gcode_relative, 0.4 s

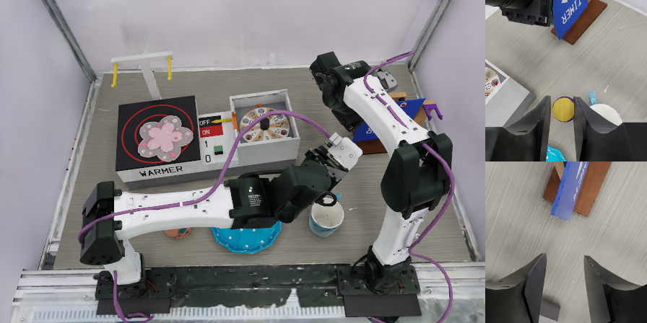R 381 -272 180, 35 -59 -72, -89 -44 -7, 37. L 176 -157 280, 70 -65 -30, -71 -68 -18, 22. Camera -193 7 938, 51 2 -86, -1 -100 -3

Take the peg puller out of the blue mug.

T1 G91 G1 X-9.9 Y15.8 Z10.4 A-1.3 B-4.0 C10.5 S37.5
T2 G91 G1 X40.7 Y21.2 Z16.2 A5.1 B3.8 C-7.8 S0.0
